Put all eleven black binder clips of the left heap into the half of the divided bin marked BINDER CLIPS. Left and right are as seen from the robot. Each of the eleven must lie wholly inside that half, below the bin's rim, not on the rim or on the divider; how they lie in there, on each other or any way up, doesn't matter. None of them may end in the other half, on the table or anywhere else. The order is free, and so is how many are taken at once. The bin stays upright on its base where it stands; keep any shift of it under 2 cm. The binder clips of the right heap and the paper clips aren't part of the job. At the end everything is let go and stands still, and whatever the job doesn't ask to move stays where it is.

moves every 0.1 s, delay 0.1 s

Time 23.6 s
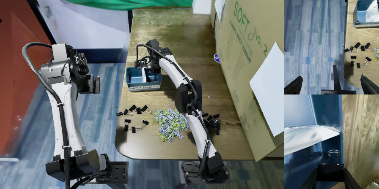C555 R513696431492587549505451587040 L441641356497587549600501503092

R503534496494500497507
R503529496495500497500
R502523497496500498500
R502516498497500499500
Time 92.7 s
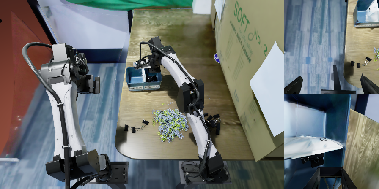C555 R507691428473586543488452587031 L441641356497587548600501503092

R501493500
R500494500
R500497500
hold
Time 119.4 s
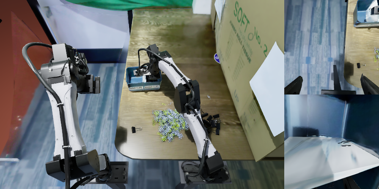C555 R509705425480592533483463591039 L441641356497587548600501503092

R499503499
hold
hold
hold
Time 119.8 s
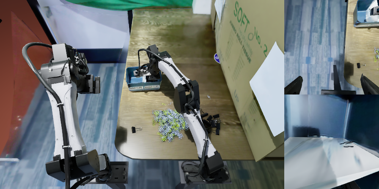C555 R509706425480592532483464592037 L441641356497587548600501503092

R499485501503500502500
R498472502505500503500
R498449503509500504500
R499426503513500506500
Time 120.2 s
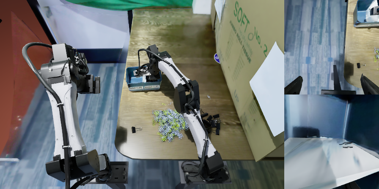C555 R509706425480592533483464592037 L441641356497587548600501503092

R490406492515500509500
R481394480515500511500
R466420457508499510505
R450453437500498509505
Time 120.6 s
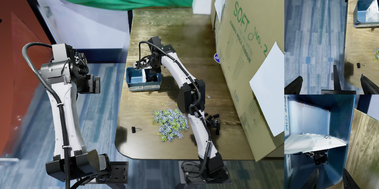C555 R507685424474586543487453587038 L441641356497587548600501503092

R444486421492497507508
R449501417488498506505
R462505418488501505507
R470502419489502504505
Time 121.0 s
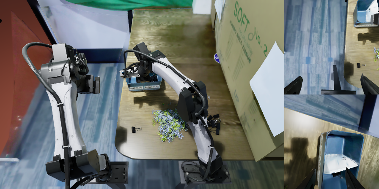C555 R489684401468589534485460590047 L441641356497587548600501503092

R477504418489502503500
R481509417489502502500
R490518418488502500500
R496523418488503498500
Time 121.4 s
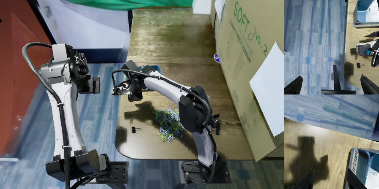C555 R481691374469593520484474595050 L441641356497587548600501503092

R503525424488503497500
R506524430490503496500
R507517450493503497500
R506510467495502498500
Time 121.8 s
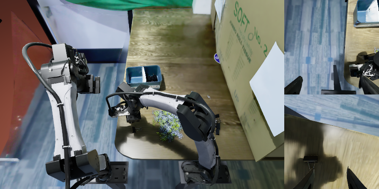C555 R481704350477597506483490598050 L441641356497587548600501503092

R504504483498502499500
R503504489499501499500
R502502491
R502501491
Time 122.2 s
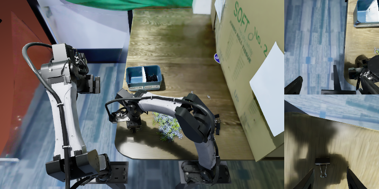C555 R482707346479598503486494599050 L441641356497587548600501503092

R502501492
R501501492
R501500492
R501500492
R501498494
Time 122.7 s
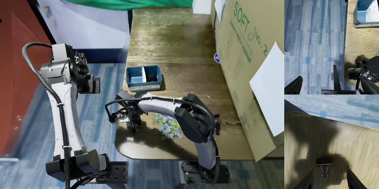C555 R482708345480598502486495599050 L441641356497587548600501503092

R500496498
R500494500
R499493501
R499494501
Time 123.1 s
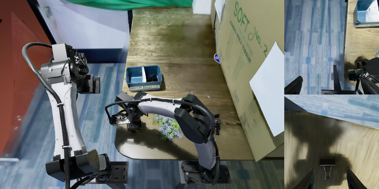C555 R483709343480598502485495599050 L441641356497587548600501503092

R499497501
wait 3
R500508499499500498500
R500516497497500496500
R501522496496500495500
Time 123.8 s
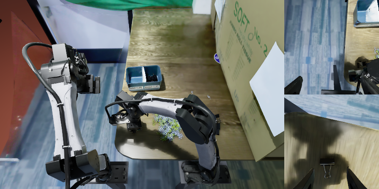C555 R482707343479598502485494599050 L441641356497587548600501503092

R503528496496500493500
R504532496495500492500
R505533496495500492500
R504525498496500494500
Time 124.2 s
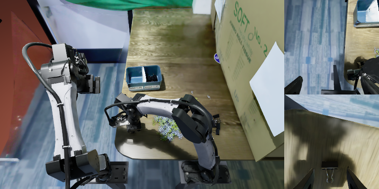C555 R483712342483599500485498599050 L441641356497587548600501503092

R503519499497500495500
R502514499498500496500
R502514500498500497500
R502514500498500497500
R502514499498500497500
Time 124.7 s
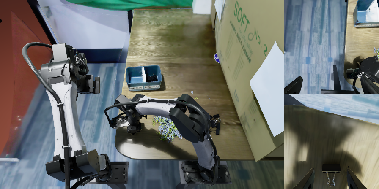C555 R483714342485599498484499599050 L441641356497587548600501503092

R501511500498500497500
R500506501
R499501501
R498498502
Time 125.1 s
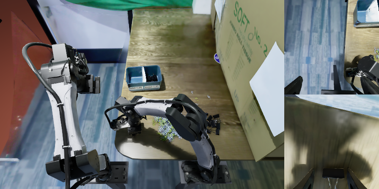C555 R484718341488599496485502599050 L441641356497587548600501503092

R498498502
R498498501
R500499501
hold
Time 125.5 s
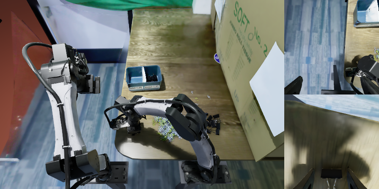C555 R483717342487599497484501599050 L441641356497587548600501503092

hold
hold
R500500500500500500466
R500500500500500500466
R501500500500500500484
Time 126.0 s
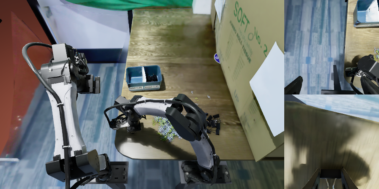C555 R483717342487599497485501599032 L441641356497587548600501503092

R501500500500500500486
R501500500500500500486
R500500499500500500486
R498488501502500503490
R495475503504500506490
R492452508508500512490
R488429512511500517490
R487418531515500519490
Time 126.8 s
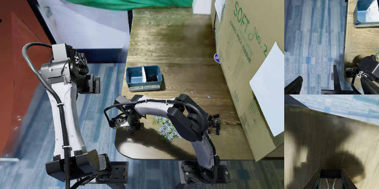C555 R482713342483599500485498599031 L441641356497587548600501503092

R486419547516500518490
R493434566516501513490
R501445574516501509490
R507456579517500505490
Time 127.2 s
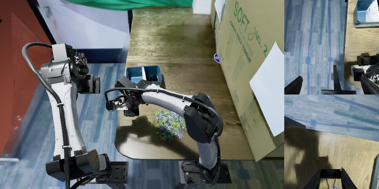C555 R478689358467593516489480597031 L441641356497587548600501503092

R513470579515500501490
R521482579514500497490
R526484580514500496490
R533487579513500495490
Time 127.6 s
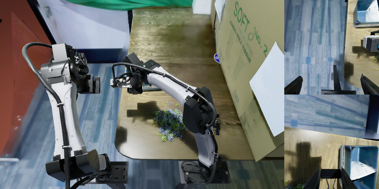C555 R482678385465588531493465593031 L441641356497587548600501503092

R538490577513500494490
R544497574512500493490
R548501571512500492490
R545516558507499491490
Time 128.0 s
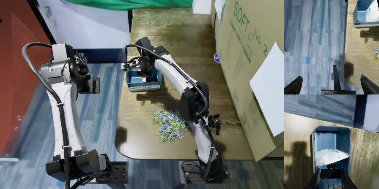C555 R496676411470585543495454588031 L441641356497587548600501503092

R540528546503499490490
R524538527499498491490
R511541514496497493490
R504525505497498496490
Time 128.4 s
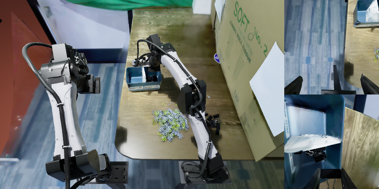C555 R508685424478587544492453588031 L441641356497587548600501503092

R502509503
R502497503
R502495503
R502497502
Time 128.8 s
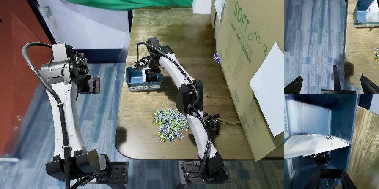C555 R508690425479588542490456589031 L441641356497587548600501503092

R502500501
R503500501
R503500501
R502500501
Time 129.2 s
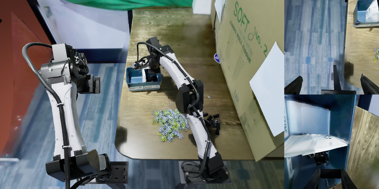C555 R508690425479588542489455589031 L441641356497587548600501503092

R502500501
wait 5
R500508500499500499490
R501516501498500499490
R501526500496500498490
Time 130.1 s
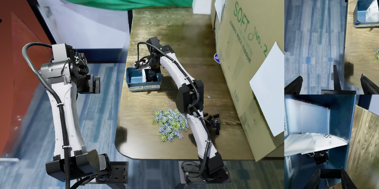C555 R508690425479588542489455589031 L441641356497587548600501503092

R502535499494500497490
R501540498493500497505
R501540497493500497500
R501535497494500497507
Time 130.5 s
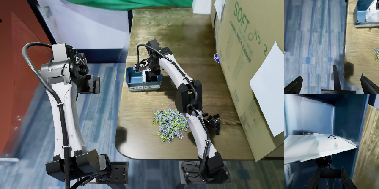C555 R509697425481590539488459590031 L441641356497587548600501503092

R501531497494500497500
R501524497496500498500
R500515498
R500506499
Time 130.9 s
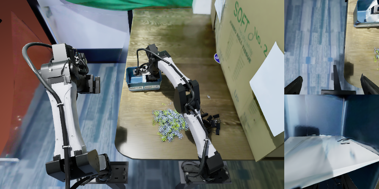C555 R509705425483592534488463592032 L441641356497587548600501503092

R500503499
R500503499
R500504499
R500503499
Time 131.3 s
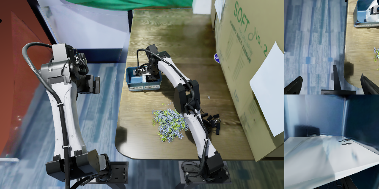C555 R509705424483592534488464592032 L441641356497587548600501503092

hold
R500500500500499500514
R499499500500499500505
hold
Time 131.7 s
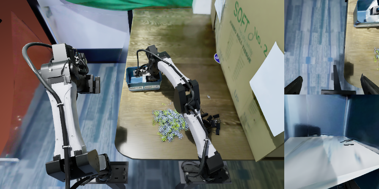C555 R509706424483593534487464592039 L441641356497587548600501503092

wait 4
R499488501502500502500
R498478502504500502500
R498459503507500504500
R498439503510500506500
R498414502515500508528
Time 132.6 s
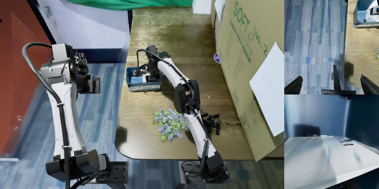C555 R509705424483593534487464592037 L441641356497587548600501503092

R499393502519500509528
R500401499517500509540
R501422497514500507528
R501454496508500504513
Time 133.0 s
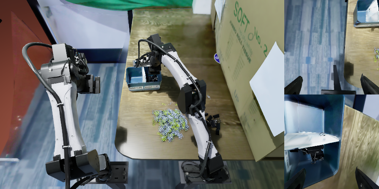C555 R509681426478585548490449586085 L441641356497587548600501503092

R501473497504500503500
R501481497503500502500
R500481497503500502500
R500481498503500502500
R500481498503500502500
R500481498503500502500
R500482498503500502500
